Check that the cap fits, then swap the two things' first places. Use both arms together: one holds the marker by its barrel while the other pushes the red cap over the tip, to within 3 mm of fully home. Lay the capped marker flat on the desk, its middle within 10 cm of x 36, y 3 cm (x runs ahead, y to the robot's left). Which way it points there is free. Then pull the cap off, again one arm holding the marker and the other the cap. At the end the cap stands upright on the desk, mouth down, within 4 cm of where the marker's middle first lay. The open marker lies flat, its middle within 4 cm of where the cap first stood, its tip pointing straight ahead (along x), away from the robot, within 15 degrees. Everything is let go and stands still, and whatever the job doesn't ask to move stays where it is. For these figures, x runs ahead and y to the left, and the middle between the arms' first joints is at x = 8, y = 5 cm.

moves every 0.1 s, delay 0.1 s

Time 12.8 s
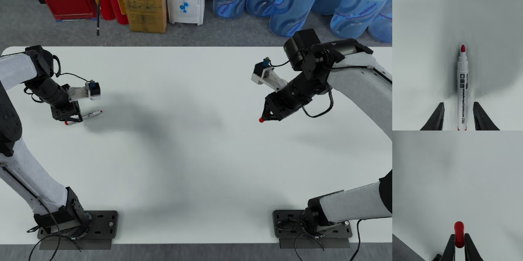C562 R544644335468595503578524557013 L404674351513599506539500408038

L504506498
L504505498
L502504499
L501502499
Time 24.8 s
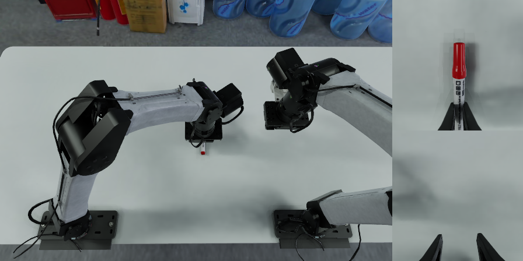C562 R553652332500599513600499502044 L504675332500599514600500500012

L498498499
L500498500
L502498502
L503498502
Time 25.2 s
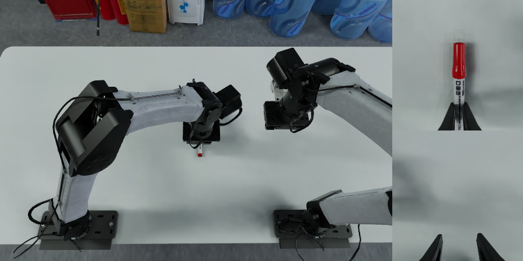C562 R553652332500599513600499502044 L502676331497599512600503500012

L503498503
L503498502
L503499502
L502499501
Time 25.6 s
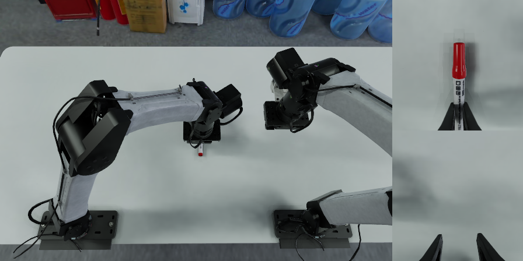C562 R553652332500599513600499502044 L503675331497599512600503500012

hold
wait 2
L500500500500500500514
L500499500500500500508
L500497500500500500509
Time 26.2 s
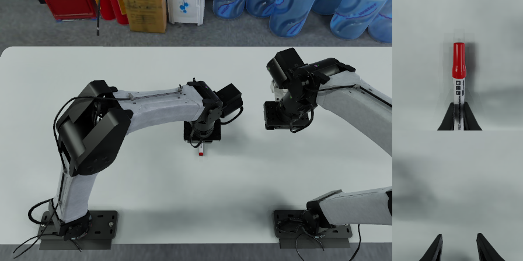C562 R553652332500599513600499502044 L503675331498599513600502500017

L500496500
L499488500500500500525
L499481499500500500524
L498467499500500500513
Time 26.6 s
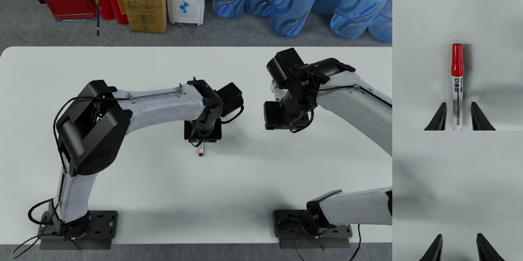C562 R553652332500599512600499502044 L504674332498599513600502500039

L497454499
L481448499499506493500
L465447499498511487500
R488502499 L448455498496516481500
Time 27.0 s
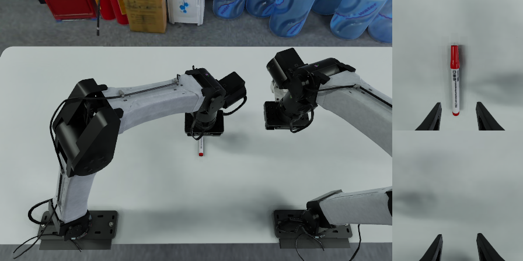C562 R553652332500599512600499502044 L502664333500599512600500499045

R476504499 L448464499496521477500
R455508498 L455476497497525475500
R439513498 L461482496497528474500
R429516498500504499500 L464481496498529472500
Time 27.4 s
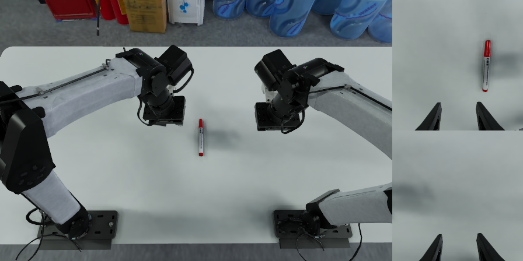C562 R544653331499599512600500506044 L481654334519598505598482490045

R426517500501506499500 L465478496499530470500
R426515502502507499500 L465477494500530470495
R427515502502507499500 L465477489499531470500
R439514502502507499500 L472479486499528473500
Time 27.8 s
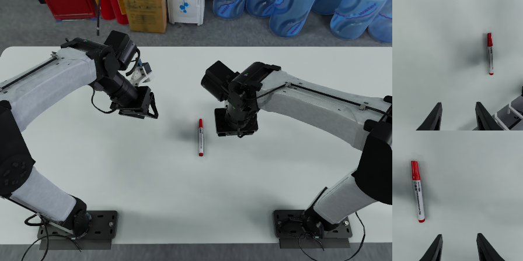C562 R519656329499599511600500508044 L465650338542590496587458474042

R450514501502507499500 L480481486499525476500
R474512501502506498500 L494485487500520482500
R490509502502505498500 L503488487501514487500
R500508501501504497500 L509489488502509490500
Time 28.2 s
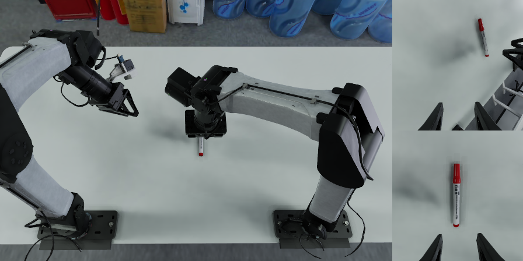C562 R503658329498599512600501504044 L455647337556582486573443462041

R501508502501502497500 L509490492501506492500
R501507502501501497500 L508491494501504494500
R501508502501501497500 L508492494501503495500
R501507501 L506494496501502496500
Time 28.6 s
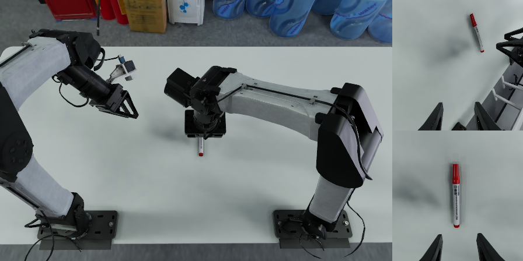C562 R503659329499599512600501502044 L455646335558579483568441458041

R500506500 L504495497501501497500
R499503500 L503496498
L502497498
L501498498
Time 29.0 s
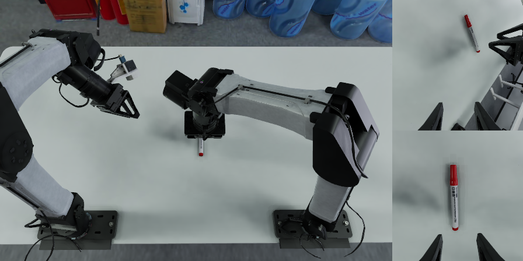C562 R503660329501599513600499501044 L456645335561577482566438457041

hold
hold
hold
L499502500
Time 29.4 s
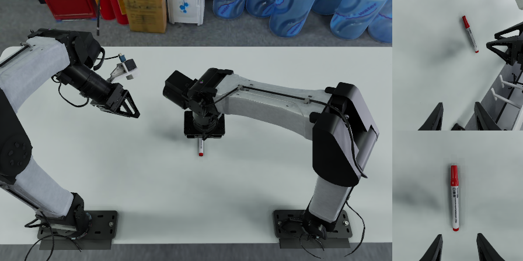C562 R503660329501599513600499501044 L457644335561577483565439456041

L499502500
L499502500
L499502500
L499502500
L499502500
R500508501
R499516503
R499525504500500500493
R500529505499500499493
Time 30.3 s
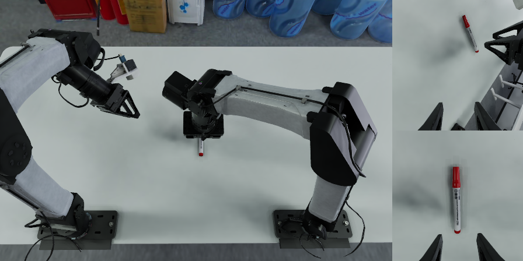C562 R502662330501599513600499501043 L457644335561577483566439456041

R500526506
R499521507
R500513505
R501511504
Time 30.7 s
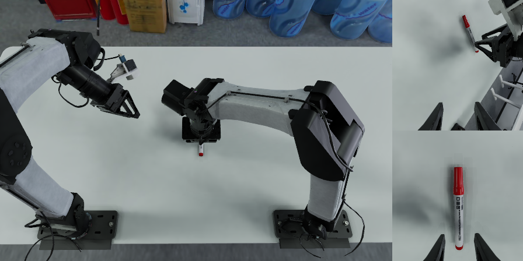C562 R501670331502599513600498501038 L457644335561577483566439456041

R502510504
R504512504
R504513503
R504513503
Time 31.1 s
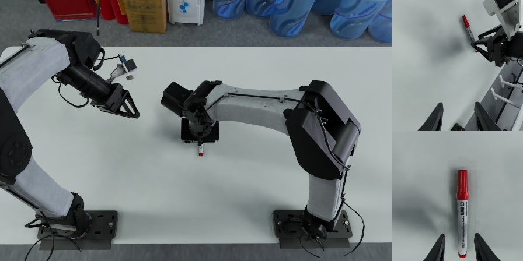C562 R500673331501599513600499501038 L457644335561577483566439456041

R504512503
R504509503
R505507502
R505504502
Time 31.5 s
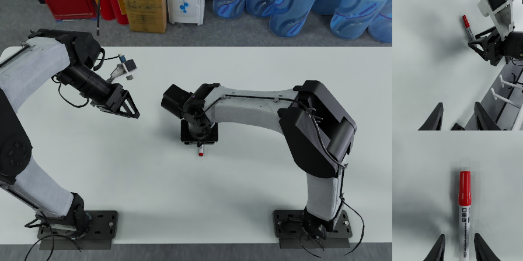C562 R500675332501599513600499501038 L457644335561578483566439456041

R505504501
R506503501
R506503501
R505503500
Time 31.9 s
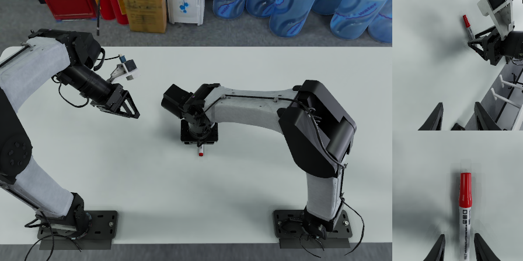C562 R500675332501599513600499501038 L457644335561578483566439456041

R503502499
hold
hold
hold
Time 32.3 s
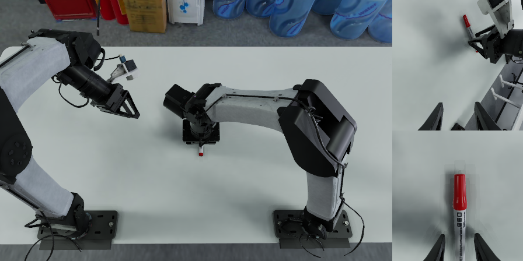C562 R502676332502599513600498502038 L457644335561578483566439456041

hold
R500500500500500501462
R500500500500500501462
R499500500500500501484
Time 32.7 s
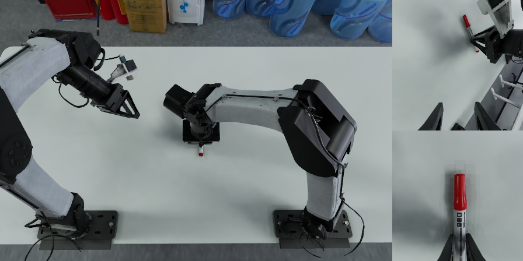C562 R502676332502599513600498502014 L457644335561578483566439456041

R499499500500500501489
R499499500500500501489
R499499500500500501489
R500487500
R500474500501499501490
R501465500506493504490
R503456500512487507490
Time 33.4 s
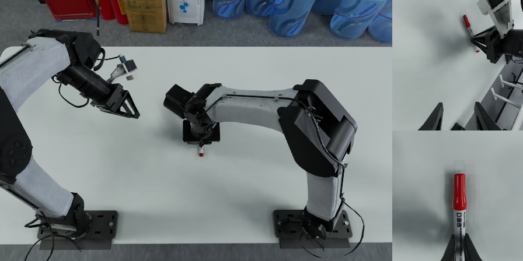C562 R502676332502599513600498503011 L457644335561578483566439456041

R503457502518482511490 L506498501
R504465505522479512490 L512497501
R501475509525477512490 L521494503
R497479512526476512490 L528491506
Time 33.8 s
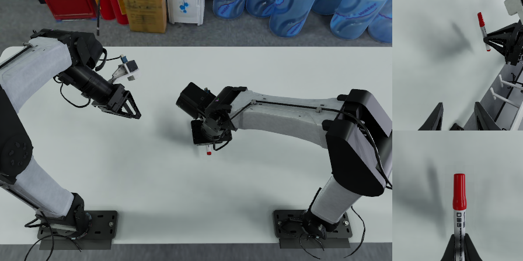C562 R506667329490597523598505519011 L458644334560578482566439457041

R493476515528476514490 L536487510
R490472517529476516490 L542484513502498499500
R489469517530476517490 L546482513502498498500
R489467517530476518490 L548482514502497498500
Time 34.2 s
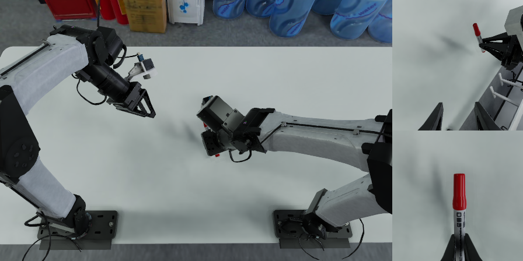C562 R510666328474589537590509543011 L469642334559578480566439455041

R487466515529475518490 L548482514502497498500
R486465513529474518490 L549482514502496498500
R485464512528474519490 L545482513502497498500
R485463510528473519490 L541483513502497498500
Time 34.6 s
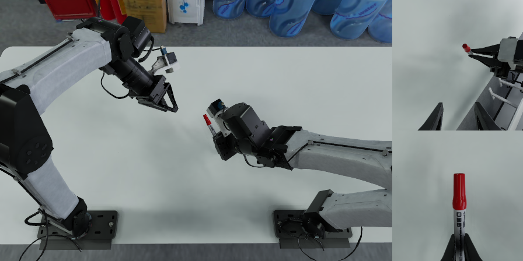C562 R513664329455576547577507563011 L484639337559578480566439455041

R484463509526476518490 L533486512502497499500
R483462507524478516490 L528488511502497499500
R482464506519484513490 L517491509502497499500
R483467505515489511490 L510492508503498499500
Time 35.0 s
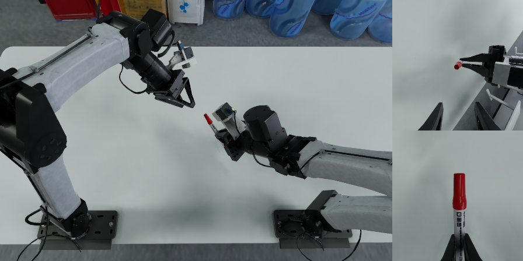C562 R513662330439563548563503577011 L494636338559578480566439457041

R485472504511493509490 L505493507503498499500
R489476504508495507490 L505493507504499499500
R491479504506497506490 L505493506504500498500
R492480504505498506490 L505493506504500498500
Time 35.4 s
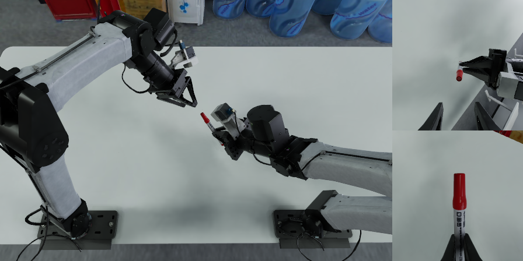C562 R511659330433557547558500582011 L495636338559578480567439459041

R493482504505499505490 L504494505504500498500
R494486504504499504490 L503496504
R496491503502500502490 L502498502
R498495503 L501498501
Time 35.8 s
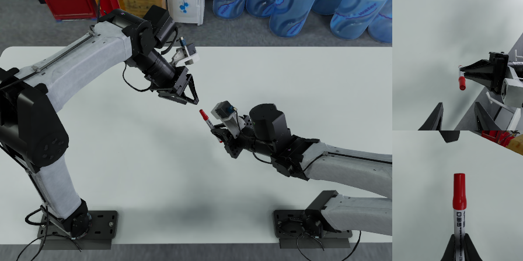C562 R510656331430553548557500582011 L496635340560578482567439457041

R498496502 L500498500
R499497502
hold
hold
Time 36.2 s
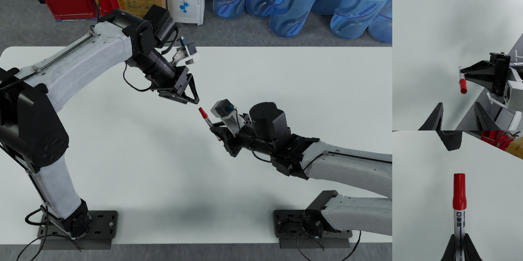C562 R509654332430552549557499582011 L496635340560578483567439457041

R501502500
R501502500
R501502500
R501502500
R501502500
R501502500
R501502501
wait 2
L505504497
L509508495
L512511494
L511512493499500501492
L509511496500500501492
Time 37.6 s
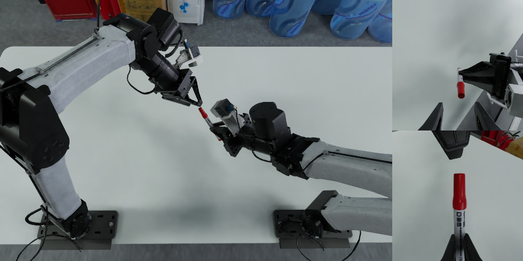C562 R509654332430552549557499582011 L498636339560578483566439456039

L507510497500500501495
L507512497
L507512496
L507513496
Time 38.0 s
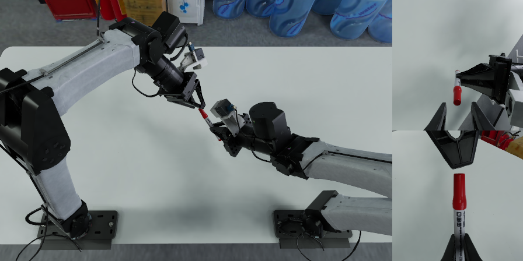C562 R509655332430552549557499582011 L501638338560578483566440455033

L505512497
L502511498
L501509499
L500509499
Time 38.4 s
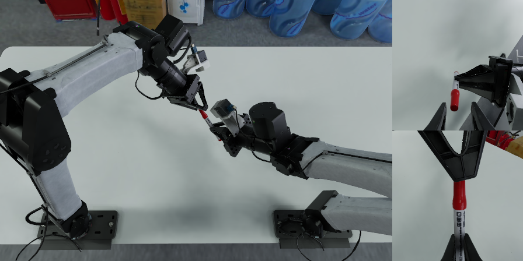C562 R509655332430552549557499582011 L502639337560578484566440455033

L500509498
L500509498
L500508498
L500505499
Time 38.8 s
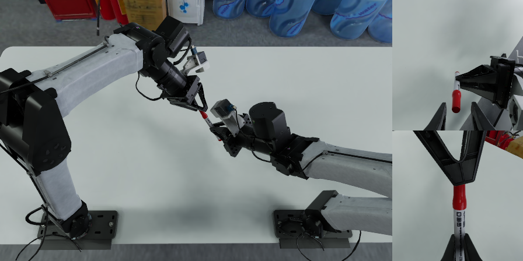C562 R509655332430552549557499582011 L502640337560578483566440456033

L501504500
L500504500
L500504500
L500503500
L500503500
L500503500
L500502500
hold
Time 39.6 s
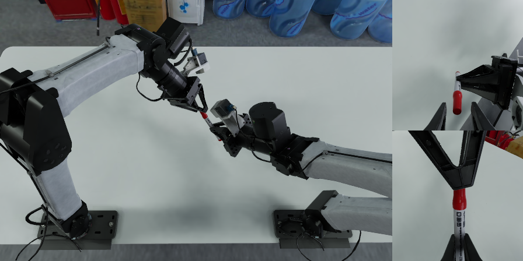C562 R509655332430552549557499582011 L502641337560578483567440456033

hold
hold
hold
L500500500500500500468
L500500500500500500468
